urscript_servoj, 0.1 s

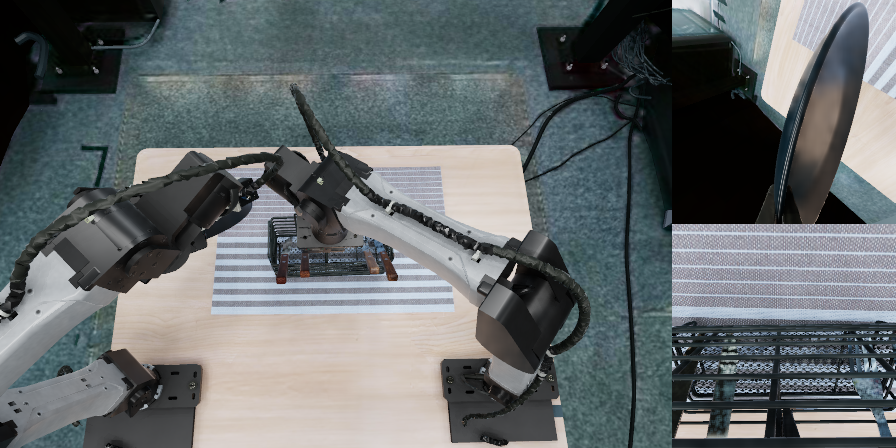R joints 51 112 93 -70 -2 50, 228 -14 100, -2 3 -100, 2 -100 -3, 2. L joints -43 76 77 -76 -34 31, 251 207 237, 54 27 -80, -75 -27 -60, 4. Camera 36 -14 814, 30 -2 -95, -2 -100 1
servoj([0.8969, 1.9588, 1.6229, -1.2248, -0.0391, 0.8723]) # right
rq_move(248) # right
servoj([-0.7420, 1.3218, 1.3389, -1.3220, -0.5981, 0.5410]) # left
rq_move(244) # left

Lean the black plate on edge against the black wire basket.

servoj([0.8853, 1.9585, 1.6227, -1.2168, -0.0256, 0.8785]) # right
rq_move(255) # right
servoj([-0.7397, 1.3151, 1.3582, -1.2659, -0.6834, 0.5435]) # left
rq_move(255) # left
